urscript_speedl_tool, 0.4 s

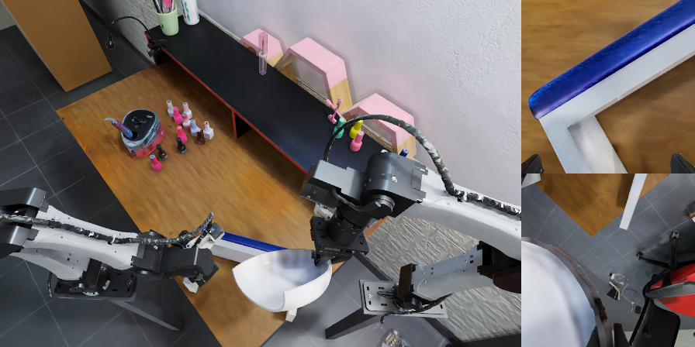R 125 607 181, -27 91 -30, 96 27 -5, 10. L -144 829 266, 32 84 43, 69 10 -72, 92. Camera 965, 1 84 54, 100 -1 0

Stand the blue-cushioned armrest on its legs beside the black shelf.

speedl(in_tool([0.000, -0.001, 0.001, 0.00, 0.01, 0.00]), a=5) # right
rq_move(255) # right
speedl(in_tool([0.053, 0.007, 0.030, -0.37, -0.08, 0.57]), a=5) # left
rq_move(0) # left
